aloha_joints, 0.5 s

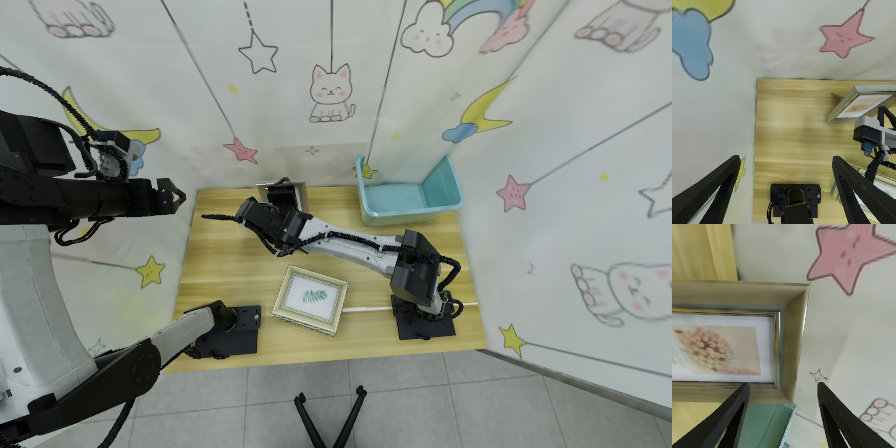R joints 64 122 100 -30 53 -48, 347 99 177, 89 -1 -46, 46 4 88, 68. L joints 13 77 98 -85 7 11, 271 351 308, 46 -1 -89, 0 -100 2, 94. Camera 46 -1 722, 33 -6 -94, -7 -100 4
[0.226, 1.340, 1.714, -1.482, 0.119, 0.192, 1.00, 1.125, 2.123, 1.752, -0.519, 0.927, -0.838, 0.73]

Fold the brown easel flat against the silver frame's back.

[0.226, 1.340, 1.714, -1.482, 0.119, 0.192, 1.00, 1.080, 2.154, 1.760, -0.445, 0.871, -0.881, 0.73]
